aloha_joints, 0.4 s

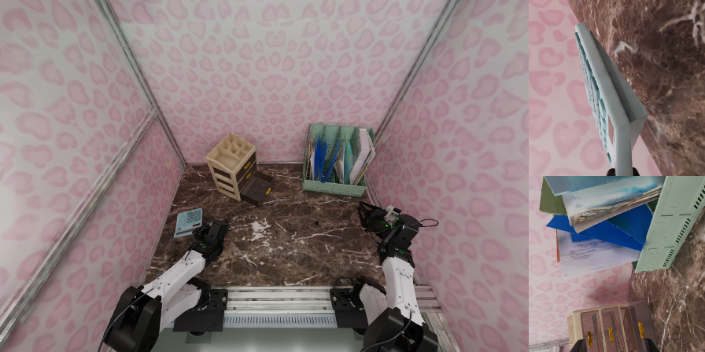R joints -30 48 25 2 -44 75, 296 -346 212, 93 26 -26, -25 -7 -97, 34. L joints -22 59 21 -17 -55 52, 247 353 107, 60 64 -48, -47 -20 -86, 8. Camera -93 40 898, 63 2 -77, 0 -100 -2
[-0.377, 1.034, 0.372, -0.304, -0.962, 0.903, 0.08, -0.528, 0.842, 0.444, 0.035, -0.766, 1.306, 0.35]

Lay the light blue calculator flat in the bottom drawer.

[-0.619, 1.172, 0.619, -0.718, -0.993, 0.550, 0.00, -0.526, 0.844, 0.449, 0.035, -0.766, 1.310, 0.36]
